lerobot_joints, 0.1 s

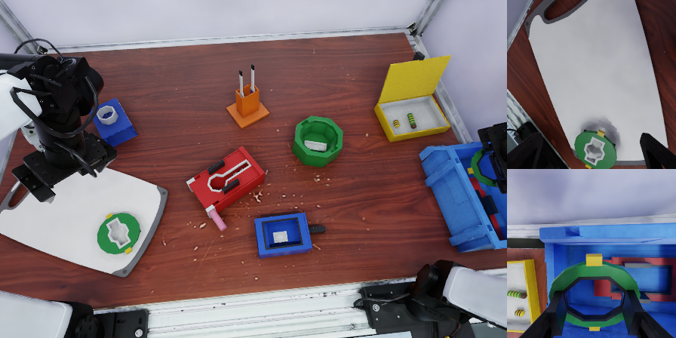R joints -33 74 55 -51 12 55, 222 -484 119, 17 -35 -92, -99 -3 -16, 68. L joints -8 94 74 -78 -19 -56, 263 322 117, -9 35 -93, 71 -64 -31, 95. Camera 10 11 617, 44 -5 -90, -9 -100 0
{"right_j1.pos": -33.3, "right_j2.pos": 74.2, "right_j3.pos": 54.6, "right_j4.pos": -50.9, "right_j5.pos": 11.6, "right_j6.pos": 55.2, "right_grip.pos": 71, "left_j1.pos": -8.3, "left_j2.pos": 94.0, "left_j3.pos": 73.6, "left_j4.pos": -77.7, "left_j5.pos": -18.7, "left_j6.pos": -56.3, "left_grip.pos": 99}

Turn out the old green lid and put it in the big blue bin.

{"right_j1.pos": -33.3, "right_j2.pos": 74.2, "right_j3.pos": 54.6, "right_j4.pos": -50.9, "right_j5.pos": 11.6, "right_j6.pos": 55.2, "right_grip.pos": 60, "left_j1.pos": 4.8, "left_j2.pos": 86.3, "left_j3.pos": 66.7, "left_j4.pos": -84.0, "left_j5.pos": 0.1, "left_j6.pos": -51.8, "left_grip.pos": 100}
